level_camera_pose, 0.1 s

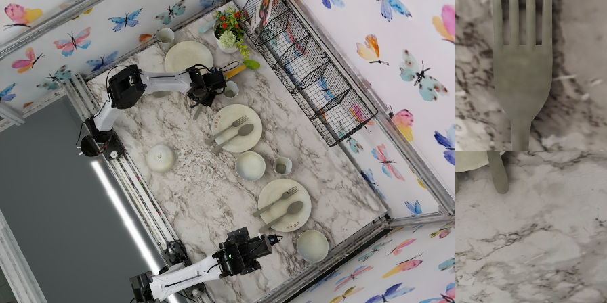R 64 1255 -27, 23 97 9, 34 0 -94, 89. L -94 1428 564, 7 99 14, 90 0 -44, 19. Camera 1445, 0 97 23, 100 0 0
R516814243523597509534500406089 L477857391507599514590500456019

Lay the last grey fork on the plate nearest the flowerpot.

R516814243523597509534500406090 L475858392506599514590501455002
